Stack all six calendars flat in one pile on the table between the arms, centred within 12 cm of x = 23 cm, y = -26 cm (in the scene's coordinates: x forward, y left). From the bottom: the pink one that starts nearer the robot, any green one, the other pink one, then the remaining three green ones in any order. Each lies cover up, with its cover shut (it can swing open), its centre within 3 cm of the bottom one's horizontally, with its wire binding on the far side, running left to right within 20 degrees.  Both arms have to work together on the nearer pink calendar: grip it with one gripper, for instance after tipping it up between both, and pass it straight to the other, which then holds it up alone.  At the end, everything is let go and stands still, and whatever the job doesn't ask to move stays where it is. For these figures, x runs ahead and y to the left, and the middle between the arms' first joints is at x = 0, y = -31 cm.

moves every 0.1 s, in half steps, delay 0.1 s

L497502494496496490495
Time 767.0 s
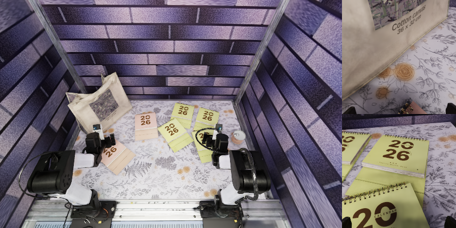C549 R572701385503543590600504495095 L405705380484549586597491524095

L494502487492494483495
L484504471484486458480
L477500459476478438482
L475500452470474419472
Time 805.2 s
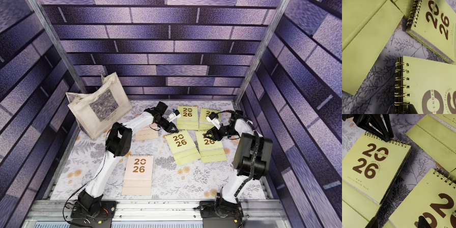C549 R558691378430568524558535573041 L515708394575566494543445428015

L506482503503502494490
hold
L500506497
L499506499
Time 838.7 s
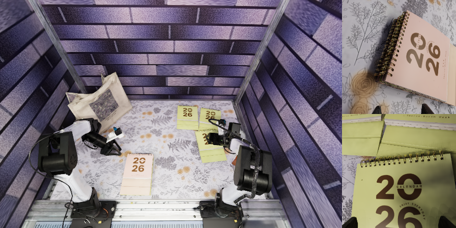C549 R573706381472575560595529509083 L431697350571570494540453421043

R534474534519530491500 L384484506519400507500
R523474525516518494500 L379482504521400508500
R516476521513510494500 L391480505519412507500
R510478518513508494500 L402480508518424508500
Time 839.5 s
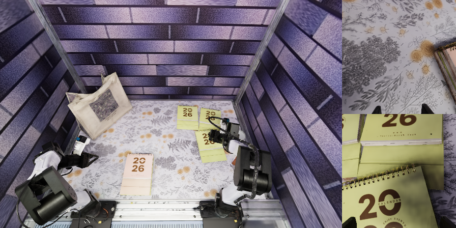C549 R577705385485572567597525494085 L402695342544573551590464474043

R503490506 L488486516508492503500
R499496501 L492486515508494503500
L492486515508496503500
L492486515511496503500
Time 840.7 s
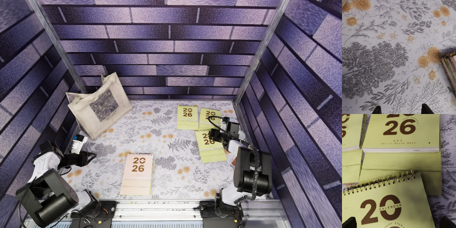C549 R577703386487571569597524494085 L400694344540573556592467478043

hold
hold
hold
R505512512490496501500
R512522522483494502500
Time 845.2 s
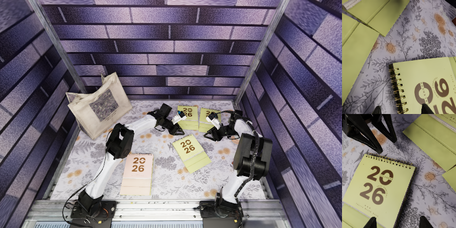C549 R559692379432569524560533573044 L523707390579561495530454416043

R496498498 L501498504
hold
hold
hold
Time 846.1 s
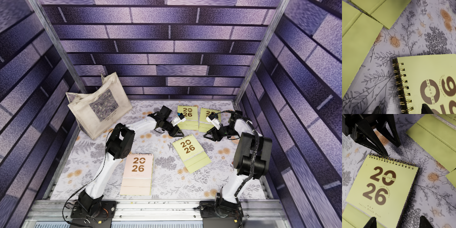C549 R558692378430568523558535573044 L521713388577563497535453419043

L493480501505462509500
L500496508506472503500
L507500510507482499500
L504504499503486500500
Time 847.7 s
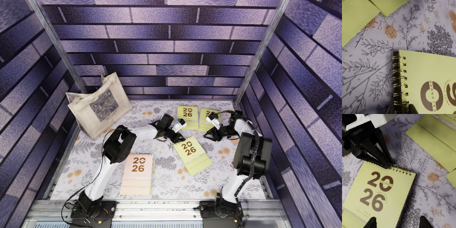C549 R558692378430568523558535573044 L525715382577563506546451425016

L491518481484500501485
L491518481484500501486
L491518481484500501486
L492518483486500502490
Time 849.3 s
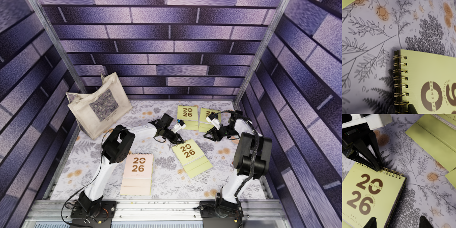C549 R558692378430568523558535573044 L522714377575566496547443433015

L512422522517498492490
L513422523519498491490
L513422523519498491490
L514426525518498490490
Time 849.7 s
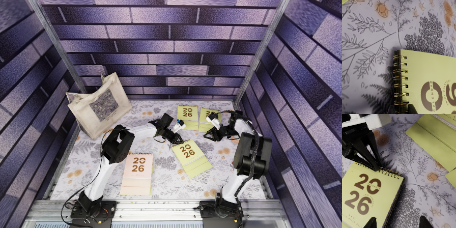C549 R558692378430568523558535573044 L522714376574567495548442434015

L517432525519500488490
L516446521516500488490
L512470513512500492490
L507494507506500497490
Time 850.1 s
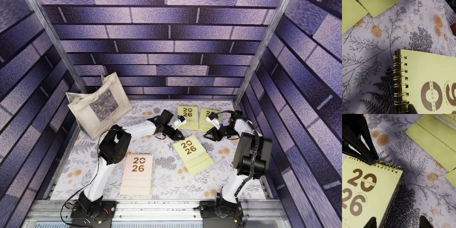C549 R558692378430568523558535573044 L523705379576565500547445431015

L504506504
L501508501
L503508500
L501510499
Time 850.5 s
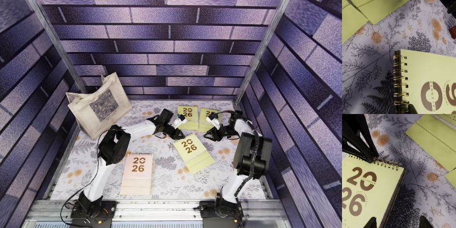C549 R558692378430568523558535573044 L524703379577564502546446430015

L501510499
L501510499
L501510499
L500510500
L499510499
L499512499
L499510499
L483506494500504503490
L469502487501508504490
L432488473504516507490
L396474454505522512490
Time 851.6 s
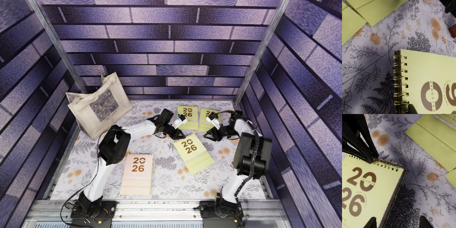C549 R558692378430568523558535573044 L523704379577564501545448427015

L363456441507528510490
L354432438510534505490
L351436428508540500490
L347458415501544499490
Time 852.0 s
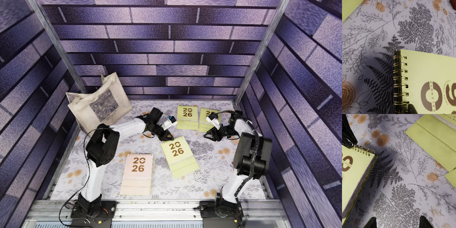C549 R558692378430568523558535573044 L504700375572570498541455421015

L341482402494546500490
L338492396489546499490
L347490393489546497490
L355482391487546495490
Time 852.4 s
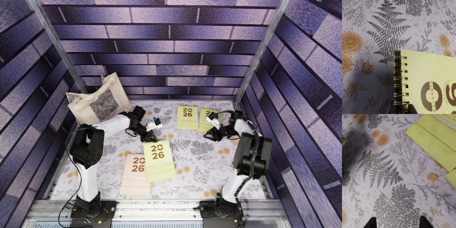C549 R558692378430568523558535573044 L479699370568572488527460413015

L390492397486538494490
L423502406485532492490
L459512422485522492490
L479516438487516495490
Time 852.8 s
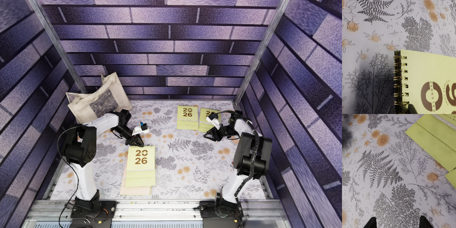C549 R558692378430568523558535573044 L462700363567571478513460410015

L488516451487510498490
L488520457486506499490
L488518460486504502490
L488516463486504502490
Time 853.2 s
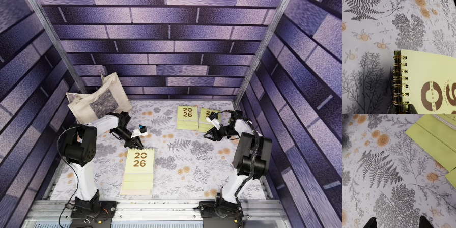C549 R558692378430568523558535573044 L462701360568569475508459409015

L488516465487504504490
L488514465487504504490
L488514465487504504490
L488514465487504504490
L486512470488502505490
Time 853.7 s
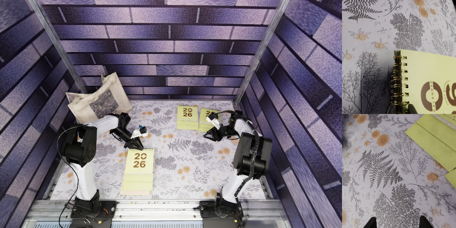C549 R558692378430568523558535573044 L462702359568568474508458409015

L488508478490502504490
L492504485493500504490
L493502493496500504490
L495502494496498504490
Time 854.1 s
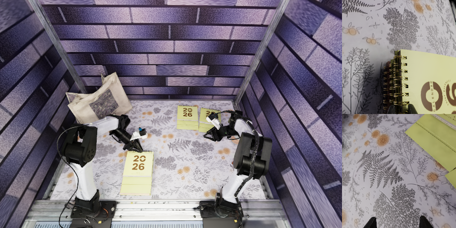C549 R558692378430568523558535573044 L461703357567568471506456410015

L496502496
hold
hold
hold
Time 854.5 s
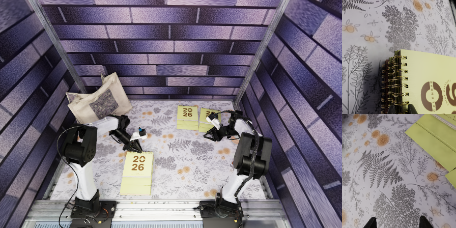C549 R558692378430568523558535573044 L461703356567568471507455411015

R496504514500510503500 L500498500499498501514
R493506528498520507500 L500496500499500501508
R484514563495546513500 L500490503499500501518
R473520589493566519500 L503482506499500499510
R464520619493584525495 L506470513502498496515
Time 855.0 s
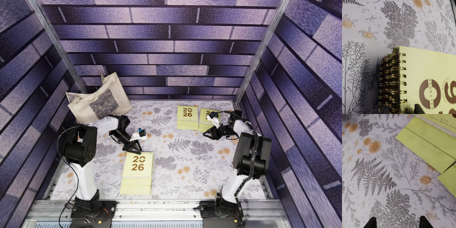C549 R558695383432567530566539564044 L460704355565569469508454412031

R469508644497598524495 L508458520503498494509
R478500663502608526495 L507448526503498494500
R483502669500616527500 L507440529503498494500
R489510667499620528500 L467444517504476496500
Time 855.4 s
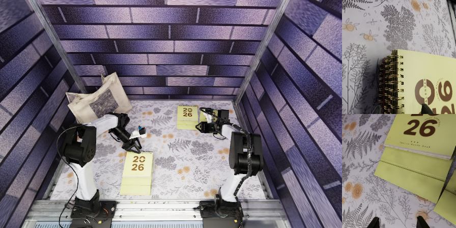C549 R549700399443564552582549530038 L460699357565570469508453412043

R493506665500622530500 L428452504506454497500
R497492670506622527495 L382464486510426499500
R500482667509622527495 L365466491520412501500
R509484643509612524500 L359478496525406504500
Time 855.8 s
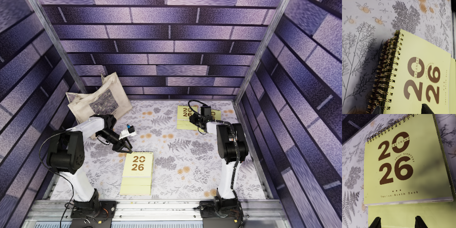C549 R542707421469564570580558482034 L445695352569570485532451419043

R514494617505602520500 L355486504525406507500
R523504573501582516500 L351492505524408508500
R528508545498562510500 L348492505524410508500
R528510516498542504500 L364490505522420510500
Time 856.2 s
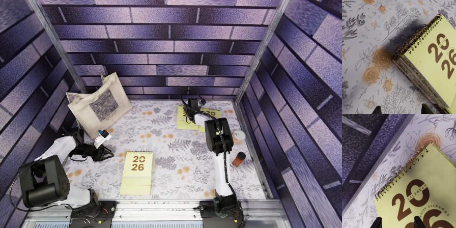C549 R538706439495561579559566453033 L421694346563573527572458445043

R522506507500526500500 L381490503521432511500
R515502502503516497500 L415488510519454509500
R510498505504510496500 L438486513517470509500
R507496507504508496500 L465486518515484508500
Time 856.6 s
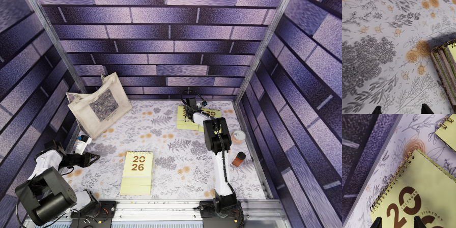C549 R540707440502563577551566445033 L404695342546574550589462475043

R505496506504506496500 L481484517514494506500
R503496506504506496500 L489484518514498506500
R501496504 L489484518514500506500
R500494506 L489484518514500506500
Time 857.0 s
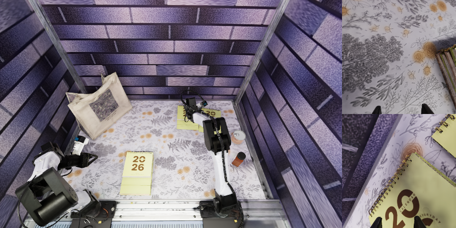C549 R541707440506563578551565444033 L402695342543574552590463479043

R500494506 L489484518514500506500
R500492506 L492484518513500505500
R500494503 L495486513510500502500
R500496503 L498490510507500502500
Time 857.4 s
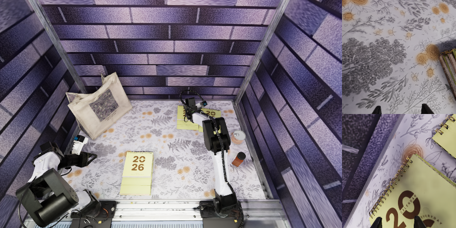C549 R541707440507562578551565444033 L401694343541574554591466478043

L501492507
L503494506
L503496503
hold
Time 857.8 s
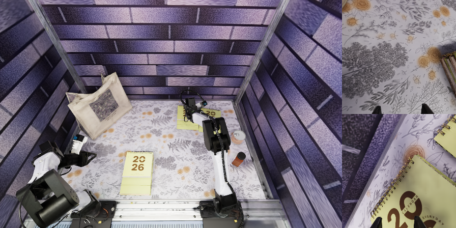C549 R541707441507561579551566444033 L400694344540572556592467478043

hold
hold
hold
R510502508
R520502517
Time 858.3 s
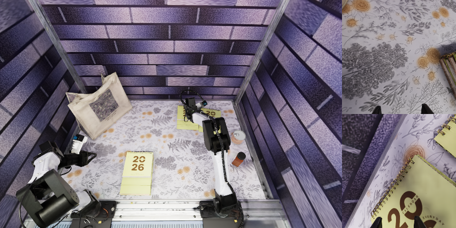C549 R541707441507561579551566444033 L400693344540572557592467477043

R545506535
R568514549
R585520555494496500500
R585524552493494498500
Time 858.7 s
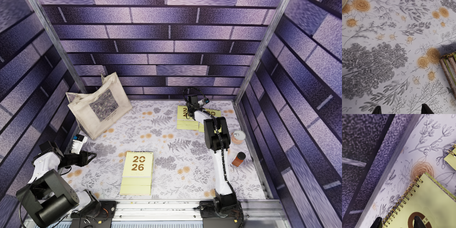C549 R547705448507559581549568446033 L400693344540572557592467477043

R559526535490490498500
R533524521490488498500
R511522503490490498500
R494520497490490498500
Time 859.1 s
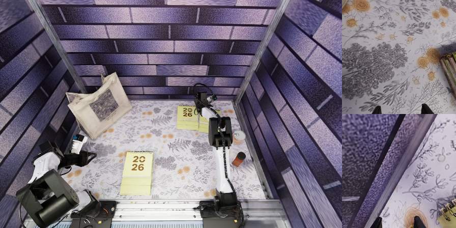C549 R560706456508559581548569445033 L400693344540572557592467477043

R490532492492492497500
R490544492493492498500
R490554492493494498500
R490560492494494500500
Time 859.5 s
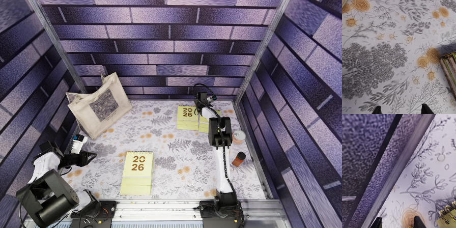C549 R560708456507560580549568445033 L400693344540572556592467478043

R486556491494494500500
R481550491496494498500
R468538491496494498500
R455528492496494498500
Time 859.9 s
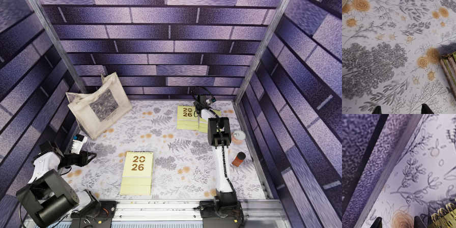C549 R559713456507560580549567445033 L400693344540572556592467478043

R437524495496484498500
R426518499496476498500
R409520501494466500500
R395524498493458498500
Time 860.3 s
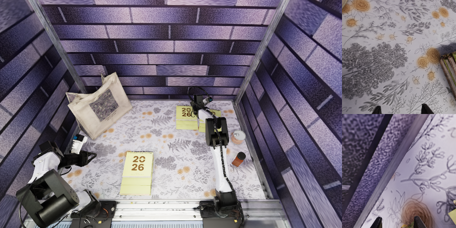C549 R552713457504559581552568449033 L400693344540572556592467477043

R386530490490452498500
R383536482487450498500
R385540475486450499500
R391540469487450498500
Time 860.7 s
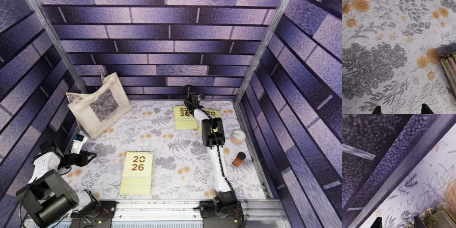C549 R538711459489557581561569461033 L400693344540572556592467477043

R396540465487450498500
R396540459487450498500
R395540455487448498500
R395540450487448495500
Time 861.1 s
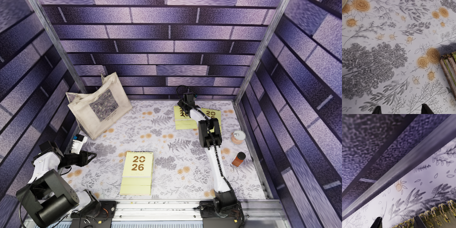C549 R524711457472557577568569473033 L400693344540572556592467477043

R398540444489450497500 L514502512500502497500
R402536443489450497500 L526504525
R415536442489454497500 L558508561500508497500
R426536443489458497500 L581514589500508497500
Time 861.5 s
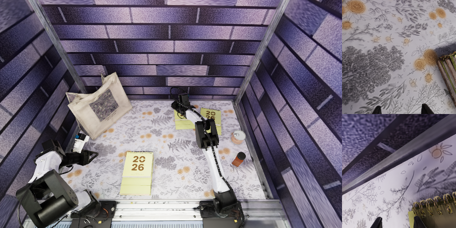C549 R510712453457558569572568488033 L404693346543572555591466475043

R435536443489462497500 L599520612499508496500
R440530446492464497500 L597524625500500497500
R446526449493466498500 L594518639501496499500
R449526449493468498500 L592508652508496500500
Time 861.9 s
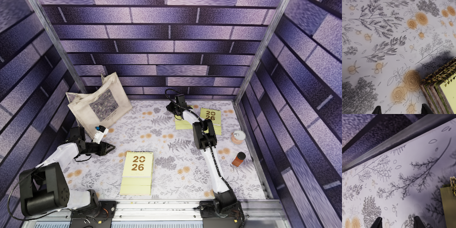C549 R501713447447559561574567498033 L423698360553572545585460465043

R469504463493476498500 L593502659511496501500
R486482475493482498500 L597504655513498499500
R517462465496482496500 L602506651511500498500
R541442452503478494500 L603506647509500498500
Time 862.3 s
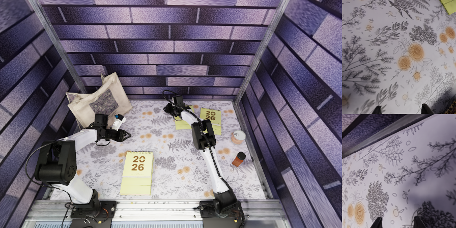C549 R497714444443561555575567504033 L442700382556571541582459460043

R575440410508468490500 L606508644509502498500
R603422390518460490500 L609510638507504496500
R616412381527454489500 L610514633506506497500
R609408382534448490500 L608518629503506497500
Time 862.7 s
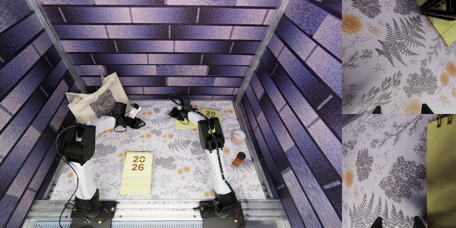C549 R510712429441567545578562510033 L461702405561568540578458453043

R604422376535444488505 L594522607499506499500
R599434368532440487505 L579526587497504500500
R598444358529440487506 L551528556494502503500
R598450349525440488500 L532528536494500503500
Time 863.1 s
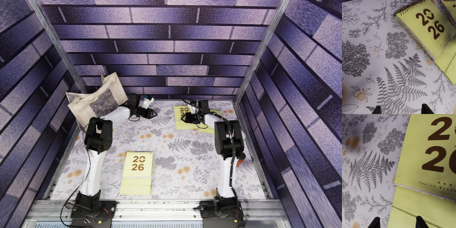C549 R531703413438566542578553534038 L478703424565565538574457448043

R597454345522440488500 L512526513493498504500
R593456340520438490500 L504522504494498503500
R575464348516442491500 L501518501
R560470354512446495500 L501516504
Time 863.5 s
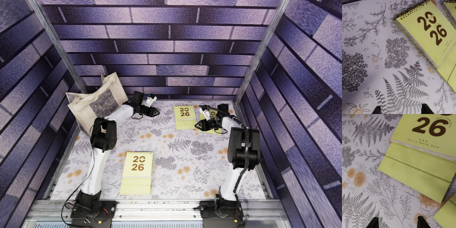C549 R551697396436568535573540556040 L480704427565567536573456449043

R530476381506456500500 L503516506
R511480401504464504500 L503516506
R489480429501474510500 L503514506
R481478447499482511500 L503508506
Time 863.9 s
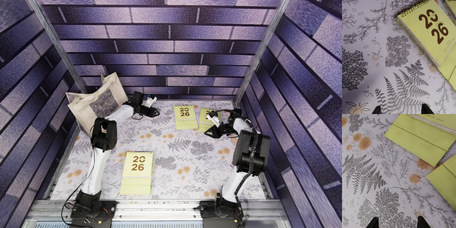C549 R561696384435571528565532569040 L480705426565567535574455449043

R478476458498490513500 L501500507
R482476465498494513500 L498496507
R482476468498496513500 L498496507
R483476469498496513500 L498498504
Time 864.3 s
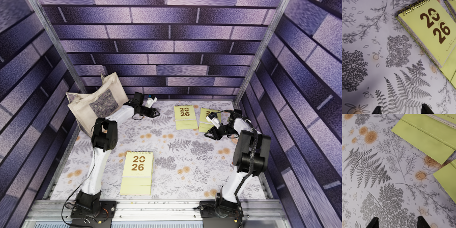C549 R561695382434571525561531573040 L481706427565567536574456449043

R484480474498498513500
R490488482497498508500
R493496490497500506500
R497500497
